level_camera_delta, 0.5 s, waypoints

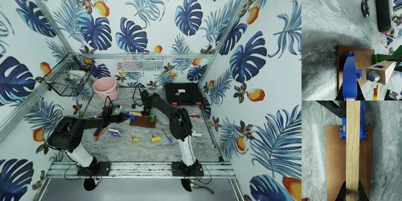R -58 717 429, -34 94 3, 12 1 99, 16. L -192 754 423, 74 54 41, 62 -78 -8, 12. Camera 808, 0 78 63, 100 0 0

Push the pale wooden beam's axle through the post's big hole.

R509495500501500501484 L500500500500500500488
